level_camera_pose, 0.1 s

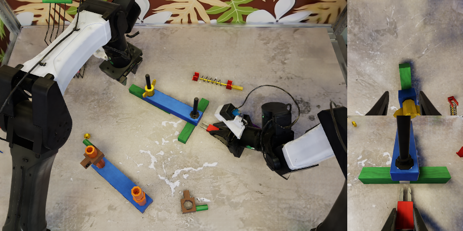R 111 707 334, -75 49 44, 51 1 86, 21. L -137 633 469, 4 99 10, 58 -11 81, 41. Camera 720, -1 88 48, 100 1 0
R528677333425549544551501586021 L466658367504599510558489581041

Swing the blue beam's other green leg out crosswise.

R528677333425549544551501586000 L466664367497600506555496583042
